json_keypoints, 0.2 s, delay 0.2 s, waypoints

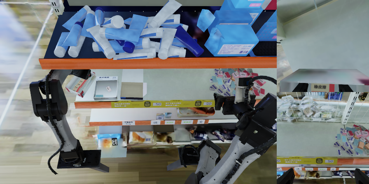R 188 -353 263, 86 -3 -50, -1 -100 5, 93. L 475 318 25, 42 -14 -90, -39 -92 -3, 48. Camera -111 25 824, 49 -3 -87, -3 -100 1
{"right": {"points": [84.2, -349.4, 323.1, 188.3, -296.8, 259.7, 187.2, -409.9, 265.4]}, "left": {"points": [425.5, 335.1, 133.1, 462.1, 286.6, 24.3, 488.8, 348.8, 26.6]}}

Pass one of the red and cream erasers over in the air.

{"right": {"points": [84.2, -349.4, 323.1, 188.2, -297.4, 259.8, 187.2, -409.3, 265.4]}, "left": {"points": [426.2, 334.2, 132.2, 463.1, 287.3, 23.2, 488.5, 346.4, 25.4]}}
